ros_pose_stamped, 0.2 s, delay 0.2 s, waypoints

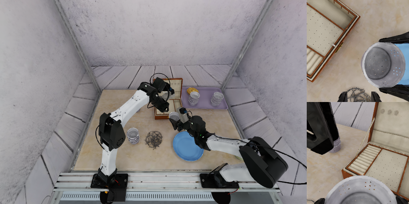R 335 -81 166, 78 56 -28, 58 -81 0, 75. L 360 -20 218, 16 -49 -86, -79 -58 19, 26. Camera -121 50 851, 65 1 -76, 0 -100 -1
right_pose: {position: {x: 0.3346, y: -0.0810, z: 0.1665}, orientation: {x: -0.761, y: -0.243, z: -0.572, w: 0.185}}
right_gripper: {position: 0.0747}
left_pose: {position: {x: 0.3600, y: -0.0202, z: 0.2175}, orientation: {x: 0.871, y: -0.411, z: 0.182, w: 0.198}}
left_gripper: {position: 0.0262}

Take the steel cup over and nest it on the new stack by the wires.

right_pose: {position: {x: 0.3346, y: -0.0810, z: 0.1665}, orientation: {x: -0.761, y: -0.243, z: -0.572, w: 0.187}}
right_gripper: {position: 0.0638}
left_pose: {position: {x: 0.3605, y: -0.0483, z: 0.1853}, orientation: {x: 0.871, y: -0.412, z: 0.182, w: 0.198}}
left_gripper: {position: 0.0258}
